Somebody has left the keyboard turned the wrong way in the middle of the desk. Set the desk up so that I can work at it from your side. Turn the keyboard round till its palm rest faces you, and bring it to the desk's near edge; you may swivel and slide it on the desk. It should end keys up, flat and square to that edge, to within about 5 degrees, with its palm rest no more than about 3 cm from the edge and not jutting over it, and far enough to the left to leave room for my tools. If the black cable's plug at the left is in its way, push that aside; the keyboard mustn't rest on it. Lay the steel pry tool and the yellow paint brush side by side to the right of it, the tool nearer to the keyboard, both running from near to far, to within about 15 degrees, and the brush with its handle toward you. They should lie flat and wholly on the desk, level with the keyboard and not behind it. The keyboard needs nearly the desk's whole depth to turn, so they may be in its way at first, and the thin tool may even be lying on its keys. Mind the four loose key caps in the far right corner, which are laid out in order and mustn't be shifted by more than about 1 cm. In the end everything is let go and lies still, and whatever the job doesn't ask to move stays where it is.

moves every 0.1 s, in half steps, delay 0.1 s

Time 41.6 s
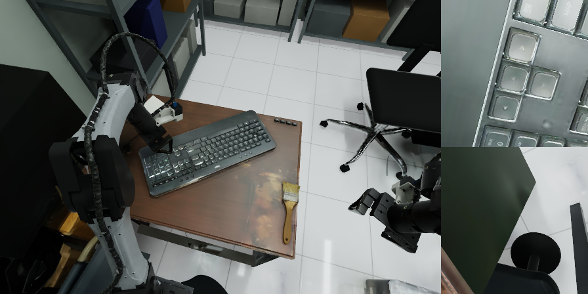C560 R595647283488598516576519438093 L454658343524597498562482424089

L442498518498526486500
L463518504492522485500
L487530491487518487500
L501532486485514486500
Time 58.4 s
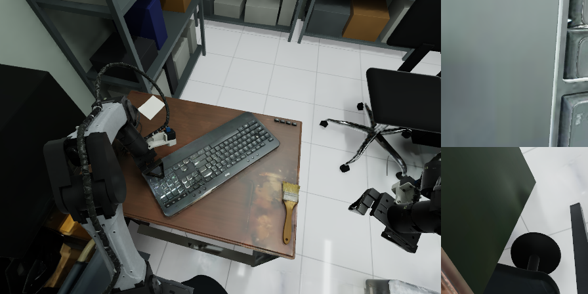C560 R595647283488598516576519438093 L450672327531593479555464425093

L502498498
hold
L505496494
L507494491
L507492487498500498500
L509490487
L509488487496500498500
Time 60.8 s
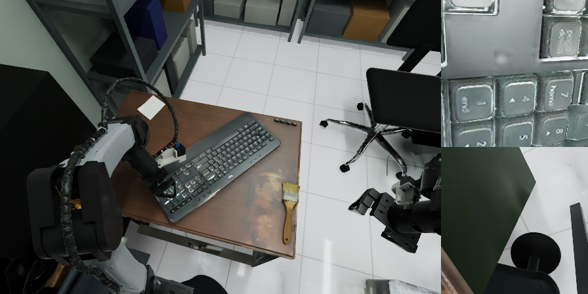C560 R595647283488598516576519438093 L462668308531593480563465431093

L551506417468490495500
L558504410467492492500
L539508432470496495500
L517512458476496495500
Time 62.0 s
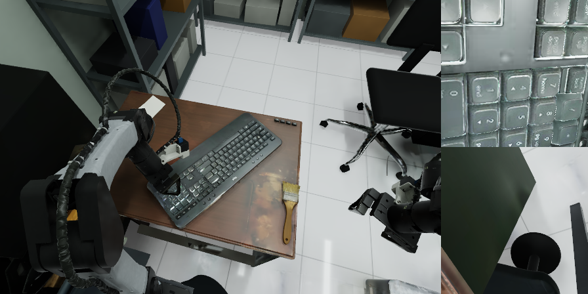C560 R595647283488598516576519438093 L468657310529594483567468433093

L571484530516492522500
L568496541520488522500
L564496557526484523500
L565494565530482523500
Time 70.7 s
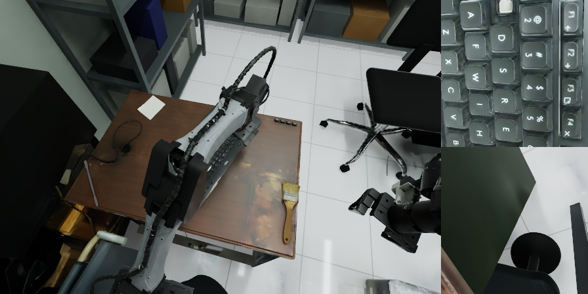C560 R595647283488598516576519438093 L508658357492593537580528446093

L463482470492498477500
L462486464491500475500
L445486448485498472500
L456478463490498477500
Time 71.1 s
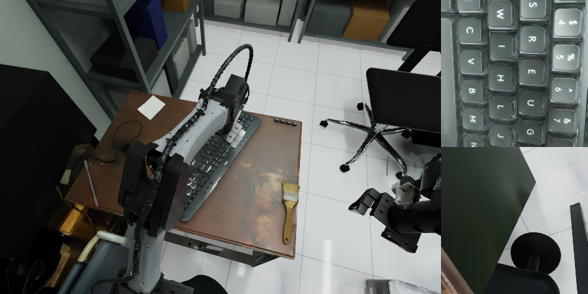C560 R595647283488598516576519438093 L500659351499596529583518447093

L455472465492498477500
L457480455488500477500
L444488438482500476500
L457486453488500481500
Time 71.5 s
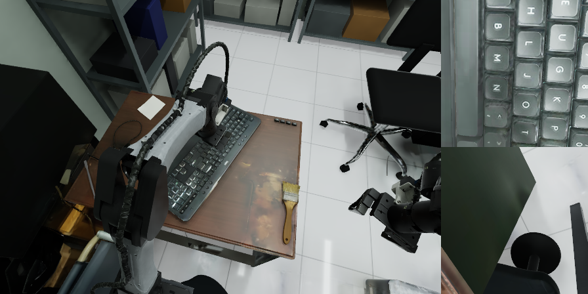C560 R595647283488598516576519438093 L491658346505597524586508449093

L455484453488500479500
L455486447484502478500
L447488434480502476500
L457486447486500480500
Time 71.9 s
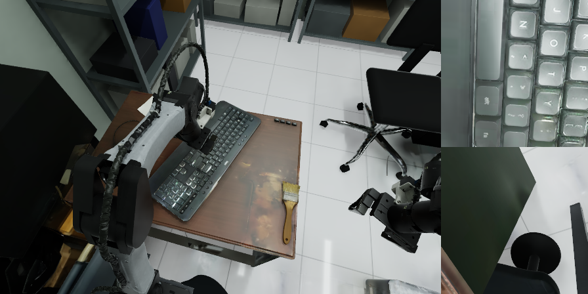C560 R595647283488598516576519438093 L481657341511598518587498451093

L458486441484500480500
L458486437482502478500
L447490428478502476500
L458490441484500478500
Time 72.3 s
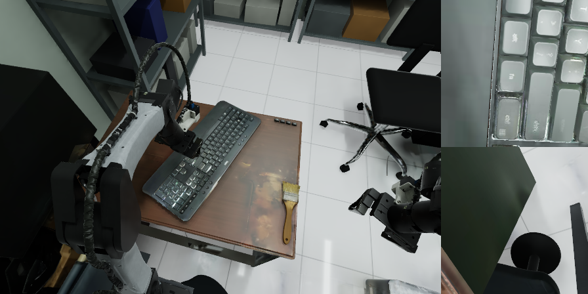C560 R595647283488598516576519438093 L471657335518598511588489454093

L460488439484502478500
L465486436482504476500
L453486427479502474500
L464488438482500480500
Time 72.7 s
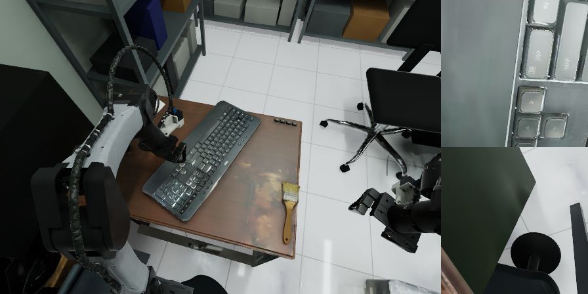C560 R595647283488598516576519438093 L461657330524597504588480457093

L467492434482500480500
L467496432480502478500
L461498428479502474500
L465522436480500478500
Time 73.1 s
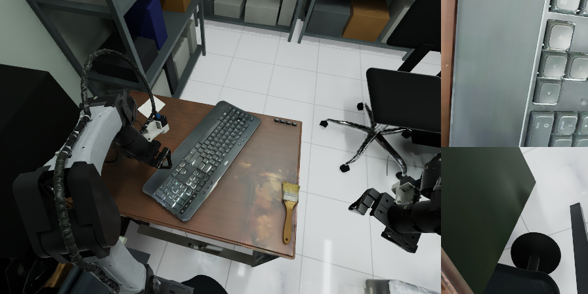C560 R595647283488598516576519438093 L454656324528596498588474460093

L487542448482502480500
L508552459486504482500
L519550472490504483500
L520542484498502486500
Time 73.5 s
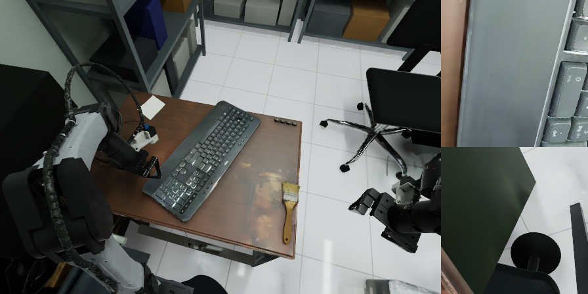C560 R595647283488598516576519438093 L448662317532594490586466463093

L517536490499500488500
L517530490499498488500
L517526490499498490500
L519524488497498490500
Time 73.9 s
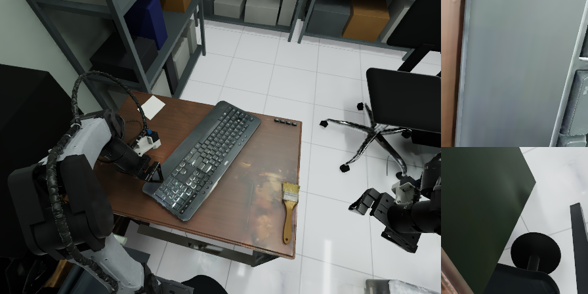C560 R595647283488598516576519438093 L448667317533594491586466462093

L519524488497498490500
L522524486495498487500
L522522486495498487500
L522516486495498487500
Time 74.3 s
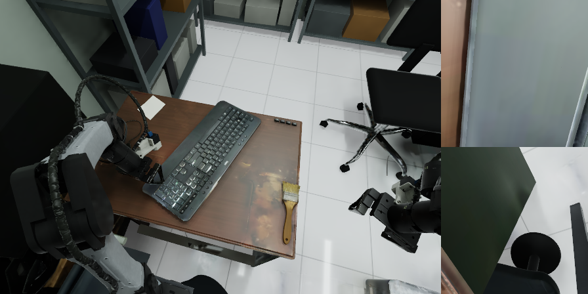C560 R595647283488598516576519438093 L448670317533594492586467462093

L520510486495498489500
L520506486495498489500
L520506484495498489500
L520506482495498489500
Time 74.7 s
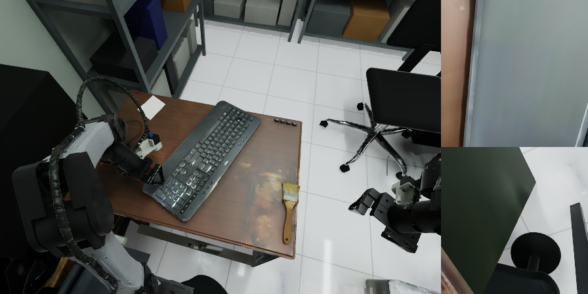C560 R595647283488598516576519438093 L448670317533594492586467461093

L520504482495498489500
L518502486495498489500
L511498493499498492500
L507498495
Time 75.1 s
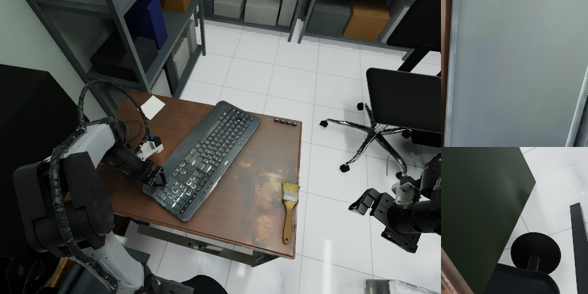C560 R595647283488598516576519438093 L450671316536593491585463462093

L505498494
L502498496
hold
hold
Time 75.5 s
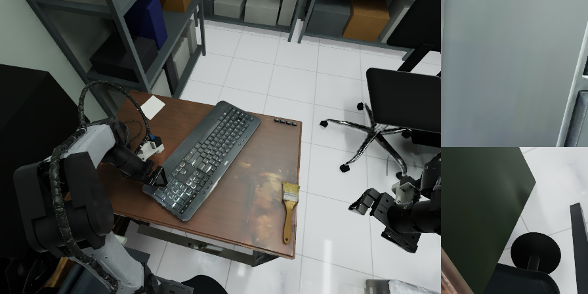C560 R595647283488598516576519438093 L451671316538592491585462463093

hold
L506496497
L512492497
L515492496
L515488496
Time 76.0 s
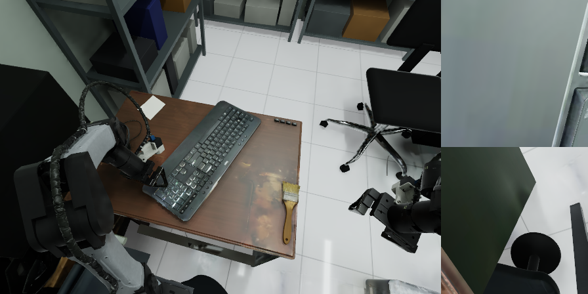C560 R595647283488598516576519438093 L452671315538592490584461463093

L513488493500498500500
L513488493
L513486491498498498500
L518486486494498495500
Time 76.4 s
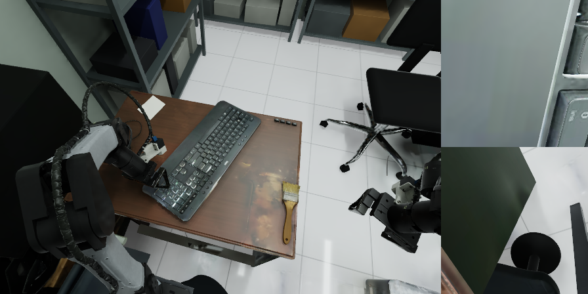C560 R595647283488598516576519438093 L453671314538592490584461463093

L529482473489500491500
L538480462483498486500
L549478451481498486500
L558478442480496484500
L567482435479494486500
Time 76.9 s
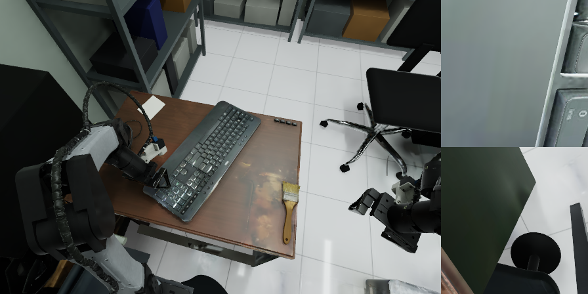C560 R595647283488598516576519438093 L455671312538592489584460464093

L567486437481492486500
L569490439481490488500
L566492443483490488500
L564492448485488490500
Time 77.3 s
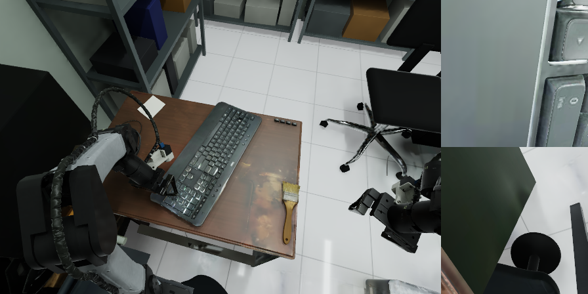C560 R595647283488598516576519438093 L461670306539591487585459466093

L566492451485488488500
L567492453485488488500
L567492453485488488500
L569492457487488489500
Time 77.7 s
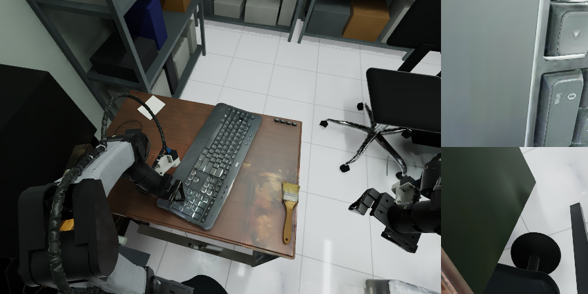C560 R595647283488598516576519438093 L466670302538592487586460469093

L569490459487488487500
L569490461489486487500
L570490465489486487500
L570490469491486487500
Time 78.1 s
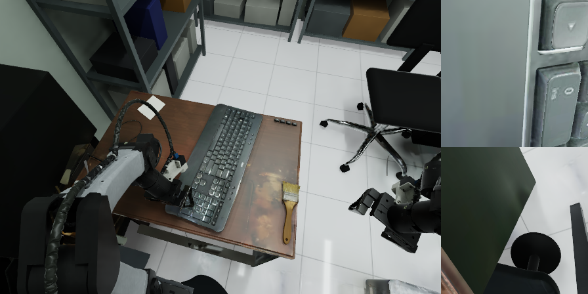C560 R595647283488598516576519438093 L474670297538592486588460473093

L569490473491488487500
L571490477493488487500
L573490478494488485500
L574488482496488483500
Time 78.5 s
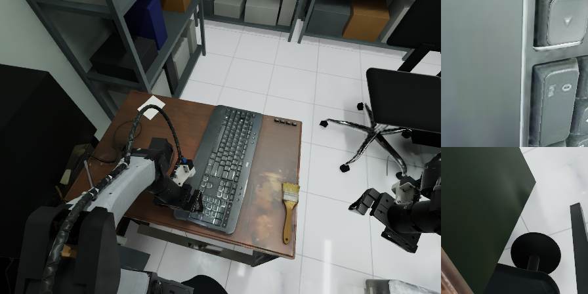C560 R595647283488598516576519438093 L480670294537592485589461477093

L574488484498488484500
L576486486498488484500
L577486490500490484500
L579484494500490482500
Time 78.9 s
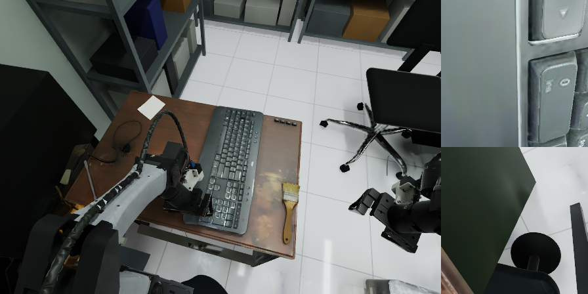C560 R595647283488598516576519438093 L489670290537592485590461481093

L577484498500490482500
L578484502502490482500
L582484505504492480500
L551488509505492487500
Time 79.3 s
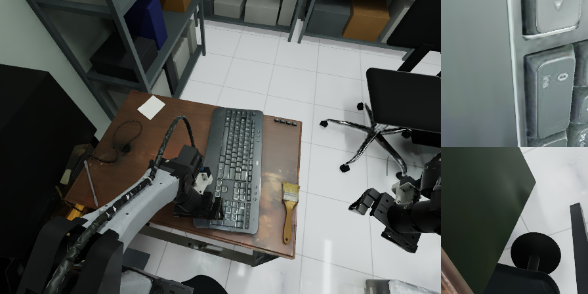C560 R595647283488598516576519438093 L495670288536592484591461484094

L519494512505492492500
L488494519506494497500
L467492523508498501500
L465462522510500501500
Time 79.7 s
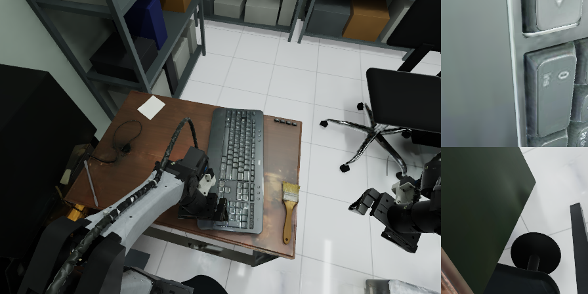C560 R595647283488598516576519438093 L496670288537591484591461487094

L468434519508502503500
L490406535515502506500
L504394555523502510500
L517426568528498519500
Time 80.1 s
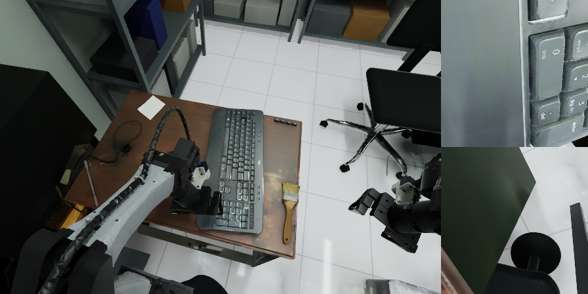C560 R595647283488598516576519438093 L494659292538592488591461486094

L526460573529496525500
L532488578529492529500
L534500592531488529500
L537500608537486528500
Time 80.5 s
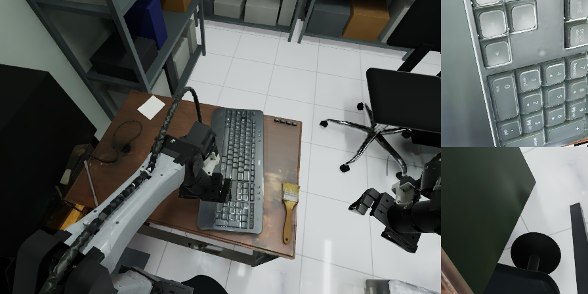C560 R595647283488598516576519438093 L500655300527596496594472481093

L540494617544484525500
L542490619546484525500
L544488619546486523500
L543488621548486523500
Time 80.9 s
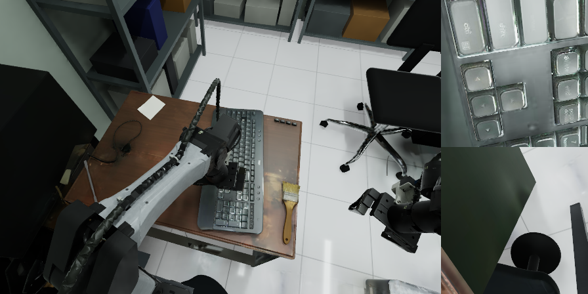C560 R595647283488598516576519438093 L508656311516598508597486481093

L543486621548486523500
L543486621548486523500
L544482619548486523500
L544482619548486521500
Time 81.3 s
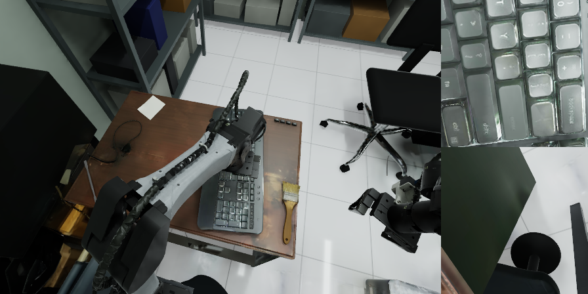C560 R595647283488598516576519438093 L516657324505597523598499481093

L542482617550486521500
L542480617550486521500
L542480617550486523500
L544478617550486521500
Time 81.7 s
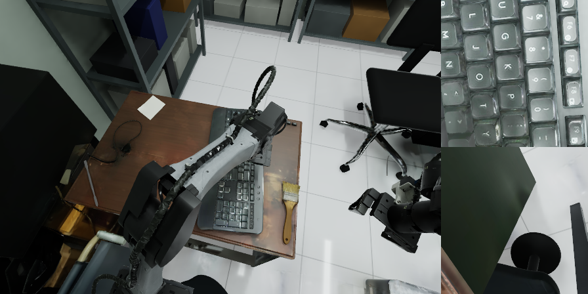C560 R595647283488598516576519438093 L523658337495592538598512484093

L542476613550486521500
L540478611548486523500
L541478609548486523500
L537480605548486523500
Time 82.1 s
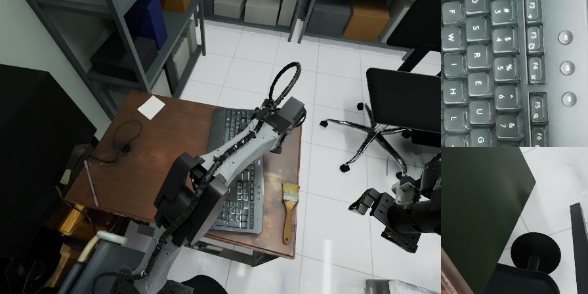C560 R595647283488598516576519438093 L531659350487585551597522488093

L523500583538486524500
L511514566528488523500
L501520548522488520500
L490520533516490516500
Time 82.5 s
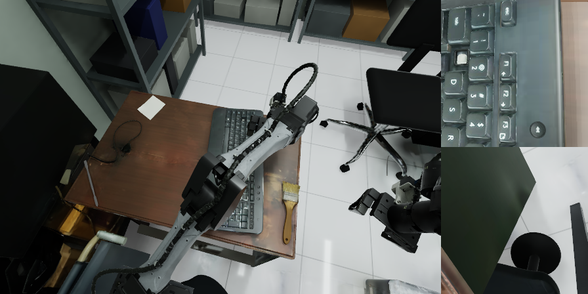C560 R595647283488598516576519438093 L537663361478577560595532495093

L485514525513490513500
L488506523513492509500
L488504523513492507500
L488504523512492505500
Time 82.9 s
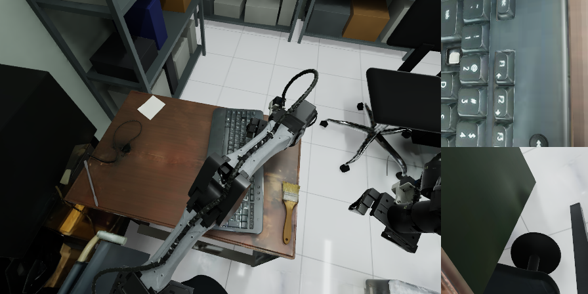C560 R595647283488598516576519438093 L536667361474577559593536495093

L488506521512492505500
L488512521511492507500
L486514523511492507500
L484512522512492505500
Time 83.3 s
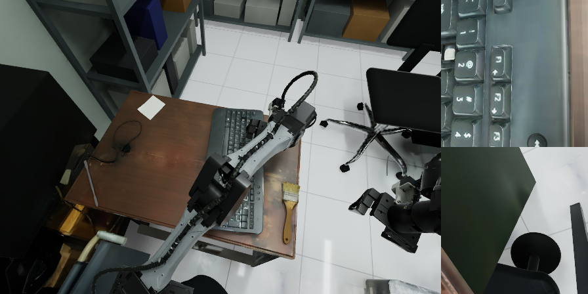C560 R595647283488598516576519438093 L536669361473577558593537494093

L486504523512492505500
L486500523514492503500
L487494525514492503500
L487496525514492503500
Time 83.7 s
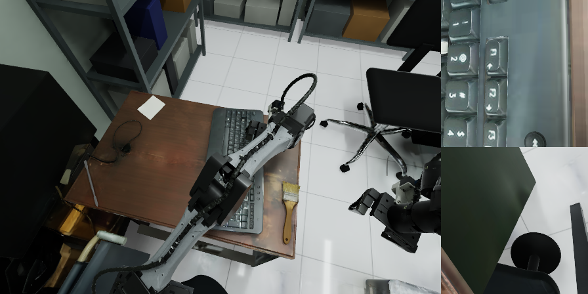C560 R595647283488598516576519438093 L536670361473577557593537494093

L487492525514492503500
L487492525514492503500
L489492525514492501500
L494492521512494501500
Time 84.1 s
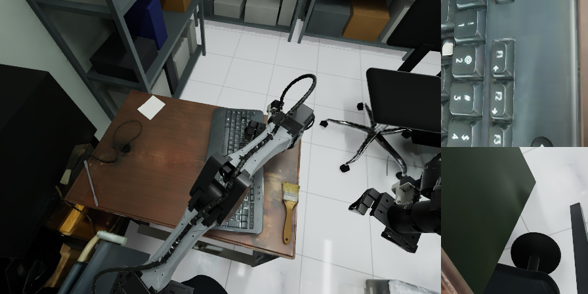C560 R595647283488598516576519438093 L534671362471576558592539496093

L499490514510496499500
L503490508506498499500
L504494502
L504496498
